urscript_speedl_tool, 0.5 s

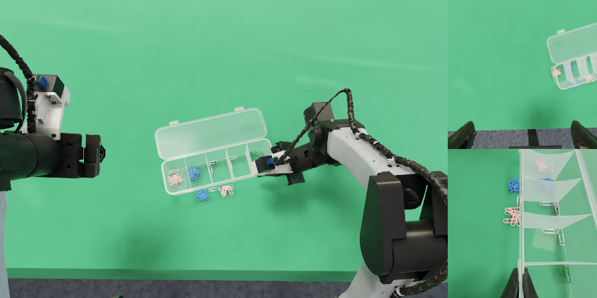R 95 720 284, -72 69 -4, -24 -20 95, 6. L -254 479 226, 1 89 46, 100 0 -3, 93. Camera 779, 0 90 44, 100 0 0

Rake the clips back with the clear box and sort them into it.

speedl(in_tool([-0.010, 0.006, -0.005, 0.03, 0.02, -0.04]), a=5) # right
rq_move(252) # right
speedl(in_tool([0.000, 0.000, 0.000, 0.00, 0.00, 0.00]), a=5) # left
rq_move(0) # left
